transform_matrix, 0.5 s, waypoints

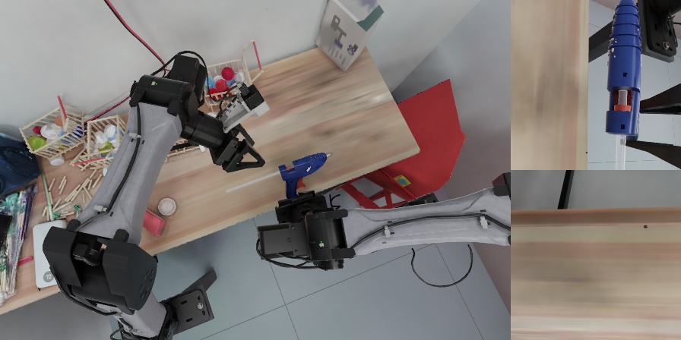R 145 -64 90, 48 -9 -87, 8 100 -5, 32. L 261 -11 181, -43 -66 -62, -82 0 57, 66. Camera 104 45 760, 20 -8 -98, -36 -93 0
right matrix: -0.872 0.082 0.482 0.145 0.045 0.995 -0.088 -0.064 -0.487 -0.055 -0.872 0.090; gripper: 0.032
left matrix: 0.372 -0.822 -0.431 0.261 -0.754 0.003 -0.657 -0.011 0.541 0.569 -0.619 0.181; gripper: 0.066

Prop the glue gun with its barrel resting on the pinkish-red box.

right matrix: -0.851 0.070 0.521 0.151 0.027 0.996 -0.090 -0.067 -0.525 -0.063 -0.849 0.088; gripper: 0.020
left matrix: 0.437 -0.725 -0.532 0.251 -0.736 0.051 -0.675 -0.036 0.516 0.687 -0.512 0.178; gripper: 0.065
